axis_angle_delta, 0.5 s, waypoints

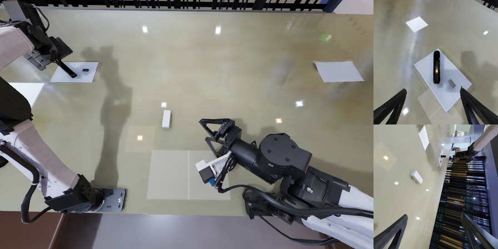R 195 -62 176, 60 73 -32, 20 25 95, 91. L 530 566 137, 45 58 -68, 79 -61 0, 91. Camera 53 -5 549, 41 1 -91, 2 -100 0

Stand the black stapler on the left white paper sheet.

right position: 0.1 0.0 0.0; rotation: -0.56 0.82 0.15 0.2; gripper: 9.2
left position: -0.7 -0.4 0.7; rotation: -0.11 -0.27 0.96 0.9; gripper: 9.2
